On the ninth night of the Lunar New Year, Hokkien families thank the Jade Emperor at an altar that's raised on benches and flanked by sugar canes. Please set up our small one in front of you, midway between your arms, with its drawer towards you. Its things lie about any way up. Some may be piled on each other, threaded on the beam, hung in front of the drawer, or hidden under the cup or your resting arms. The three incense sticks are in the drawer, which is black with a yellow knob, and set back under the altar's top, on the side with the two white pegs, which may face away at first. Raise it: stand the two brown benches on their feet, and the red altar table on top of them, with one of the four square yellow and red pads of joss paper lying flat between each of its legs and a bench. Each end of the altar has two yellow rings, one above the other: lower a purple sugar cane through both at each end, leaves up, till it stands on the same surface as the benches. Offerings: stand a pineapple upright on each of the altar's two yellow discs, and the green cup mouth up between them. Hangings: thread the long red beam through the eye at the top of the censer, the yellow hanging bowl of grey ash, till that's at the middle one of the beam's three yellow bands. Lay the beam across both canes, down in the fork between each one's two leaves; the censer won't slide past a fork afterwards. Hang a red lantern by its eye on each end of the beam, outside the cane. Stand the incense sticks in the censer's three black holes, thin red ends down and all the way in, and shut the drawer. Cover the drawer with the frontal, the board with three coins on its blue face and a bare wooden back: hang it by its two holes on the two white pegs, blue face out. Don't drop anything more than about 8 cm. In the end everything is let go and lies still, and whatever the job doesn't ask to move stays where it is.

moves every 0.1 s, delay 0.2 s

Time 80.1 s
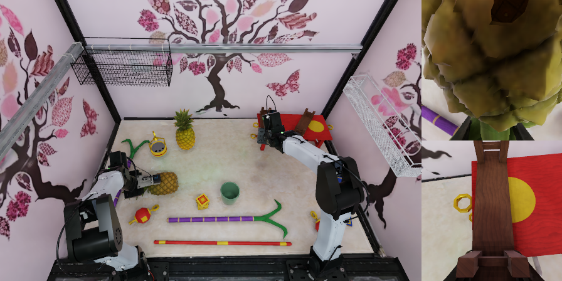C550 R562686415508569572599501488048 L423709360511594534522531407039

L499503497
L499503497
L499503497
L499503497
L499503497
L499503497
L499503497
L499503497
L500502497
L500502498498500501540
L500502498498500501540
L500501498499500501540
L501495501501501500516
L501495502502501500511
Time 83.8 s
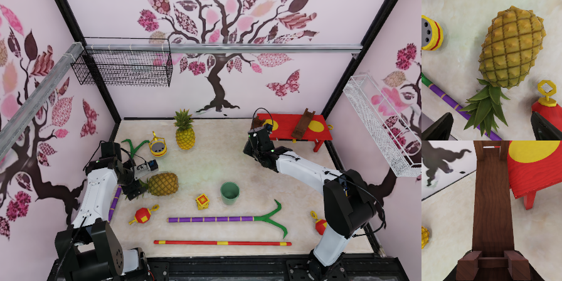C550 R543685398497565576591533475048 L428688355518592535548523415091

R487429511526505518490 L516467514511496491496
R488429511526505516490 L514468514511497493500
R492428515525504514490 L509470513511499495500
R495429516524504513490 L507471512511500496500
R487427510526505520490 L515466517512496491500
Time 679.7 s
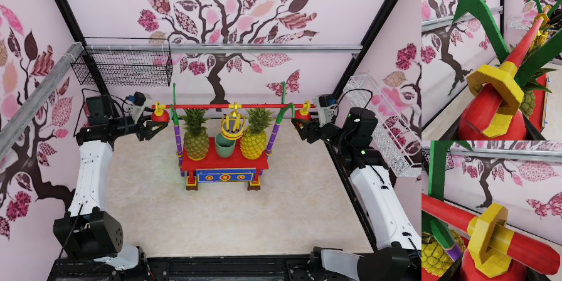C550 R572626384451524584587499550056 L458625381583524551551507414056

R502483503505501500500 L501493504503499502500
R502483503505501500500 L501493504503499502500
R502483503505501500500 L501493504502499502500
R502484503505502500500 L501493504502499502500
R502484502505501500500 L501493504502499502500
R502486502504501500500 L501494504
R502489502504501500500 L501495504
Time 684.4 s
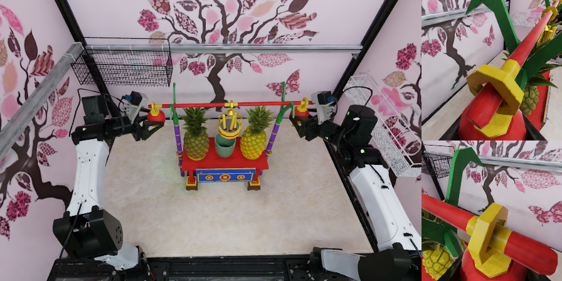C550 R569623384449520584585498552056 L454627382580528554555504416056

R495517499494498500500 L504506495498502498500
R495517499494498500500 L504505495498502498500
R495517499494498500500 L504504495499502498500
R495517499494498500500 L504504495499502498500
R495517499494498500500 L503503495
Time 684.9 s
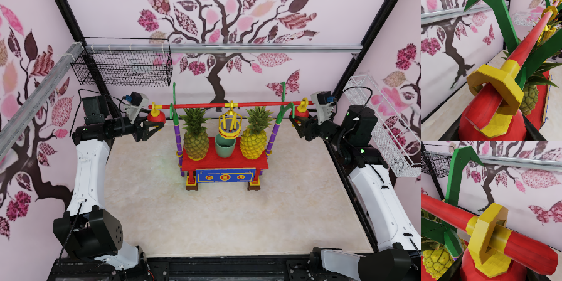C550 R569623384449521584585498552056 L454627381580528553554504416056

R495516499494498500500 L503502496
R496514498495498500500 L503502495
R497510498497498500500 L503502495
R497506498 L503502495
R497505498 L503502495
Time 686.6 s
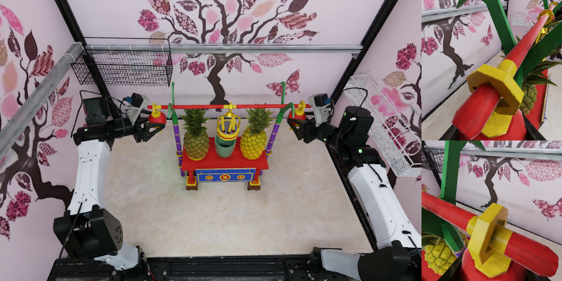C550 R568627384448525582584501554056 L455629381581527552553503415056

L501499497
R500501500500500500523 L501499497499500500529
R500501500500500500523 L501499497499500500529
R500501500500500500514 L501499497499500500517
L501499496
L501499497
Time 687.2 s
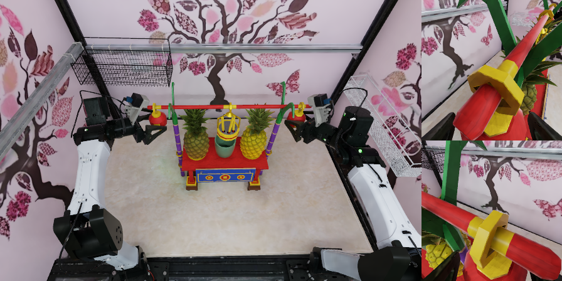C550 R567627384447525581584501554078 L455629381581527552553503415083

L501499497
L501499497
R501501500 L500498497
R503500497 L498498495
R504499495 L497497494
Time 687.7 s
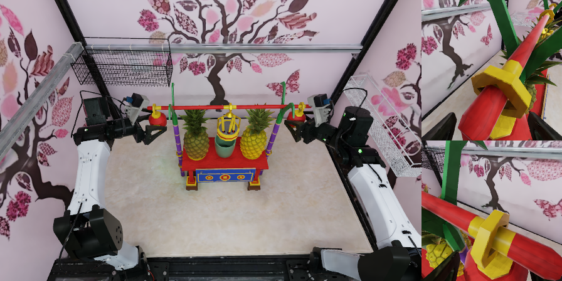C550 R567627384447525581584501554078 L455629381581527552553502415083

R507497491 L493495492
R509494488 L491494491
R512491482 L486491489
R514492478 L485491488
R517494472 L481491484
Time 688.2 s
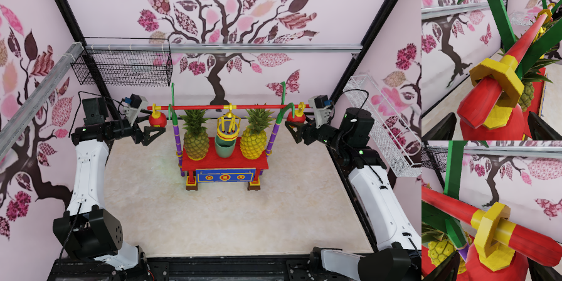C550 R569626382447524581584501555078 L453628379581528551553501415083

R518496467 L478492482
R520501464496499499500 L475494480
R519507464495498498500 L475497480497502498500
R518521468494498497500 L480510480494498498500
R517533471493497497500 L485519479491494498500
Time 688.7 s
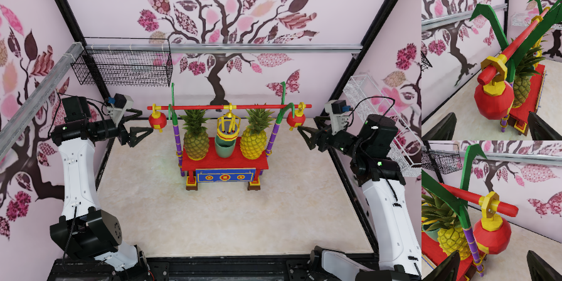C550 R577623371449523583585499553078 L443622374580527554554506416083

R515537476493497497500 L491522479490492499500
R516537478493497498500 L491523480492488501500
R515536479495497498500 L489524482493484503500
R511527482496497499500 L489522489494486502500
R508522483497497499500 L486522493496484503500
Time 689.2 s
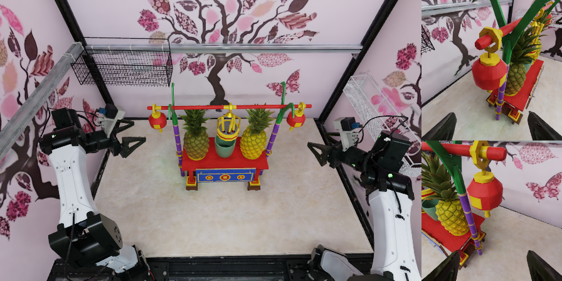C550 R584634364450530581585500553078 L440629367576531558561500420083

R506517485498497500500 L485523496497483503500
R505516487 L485524496496484502500
R503511492 L486517498498485502500
R502505495499499500500 L485514500500487502500
R503502498 L486516500499488501500
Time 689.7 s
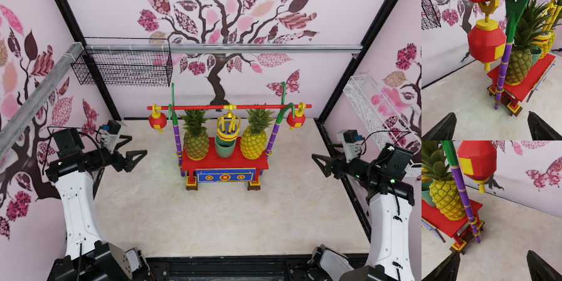C550 R589643360449534579584500554078 L438637361564535568573499432083

R504503498 L487513500499489501500
R503503498 L488510501499490501500
R501501497 L489510500499491501500
R500501497 L489511500499491500500
R500500497 L490511500499492500500
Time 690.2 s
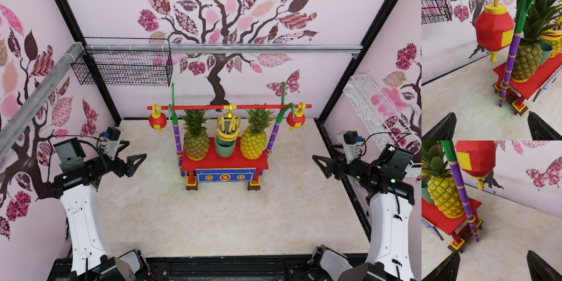C550 R590644360449534579584499554078 L436641359557535574579500439083

R500500497 L490510500499493500500
R500500497 L491508501499493501500
R500500497 L491507501499494501500
R500500497 L492506502499495501500
R500500497 L493505502499496500500
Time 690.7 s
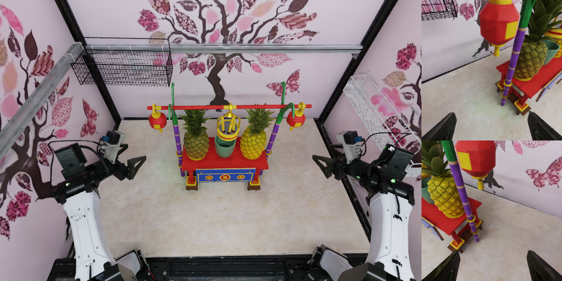C550 R590644360449534579584499554078 L435643358554534577582500443083

R500500498 L493506502498496500500
L493506502498496500500
L493506502498496500500
L493506501498496500500
L493506501498496500500
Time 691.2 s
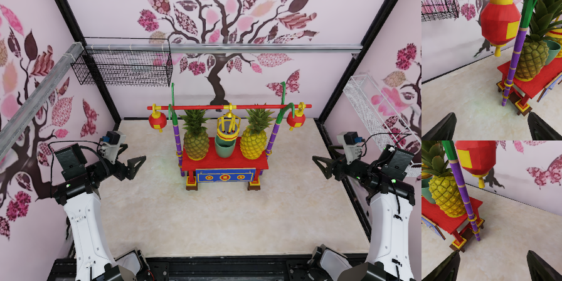C550 R590644359449534579584501554078 L435643358553534577582500443083

L493506501498496500500
R500498500 L493506501498496500500
L494506501498496500500
R501498500 L495505501498497500500
R501498500 L497503501
R500498500 L497502501
R500498500 L498502501
R500497500 L498501501
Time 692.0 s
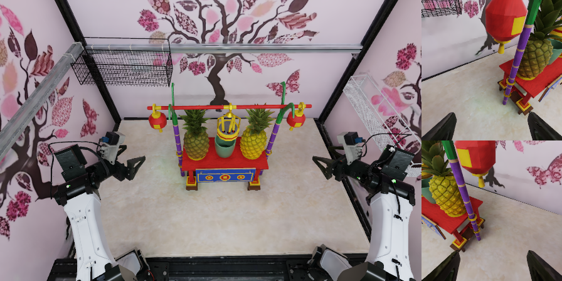C550 R590644359449534579584502554078 L434644358552535578583499445083

R500497500 L498501501
R500497500 L498501501
R500498501 L498501501
R500498501 L498501501
R500498501 L498501501
R500498501 L499501501
R500498501
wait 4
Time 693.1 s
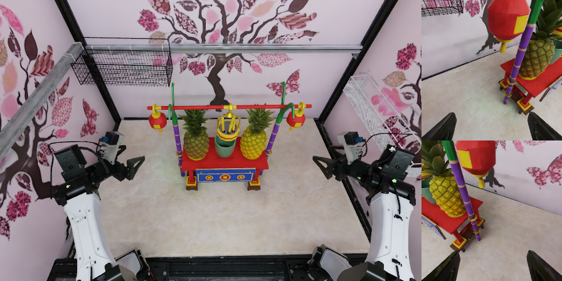C550 R590644359449534579584501554078 L433644358551536578584499446083

hold
hold
hold
hold
hold
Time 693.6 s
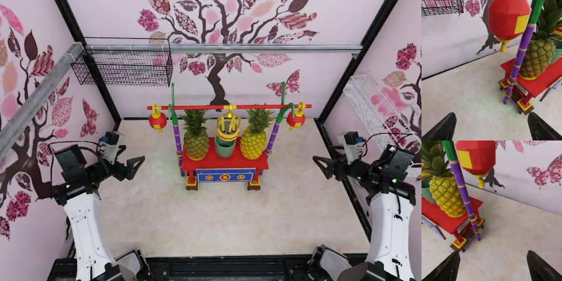C550 R590644359449534579584501554078 L433644359551536578584499446083

hold
hold
hold
hold
hold
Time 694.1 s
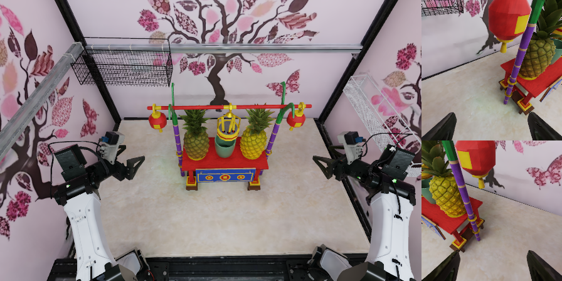C550 R590644359449534579584501554078 L433644359551536578584499446083

done
